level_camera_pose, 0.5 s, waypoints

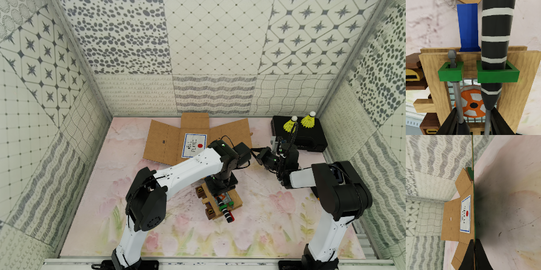R 217 784 559, -62 32 72, 46 89 0, 3. L 60 753 350, 1 100 -1, 91 0 42, 37. Camera 882, 0 77 64, 100 0 0
R554696390438532572546589500003 L515688337501600499591500542037

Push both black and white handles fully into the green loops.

R554696389437532571546589500000 L515688338500600500591500541031
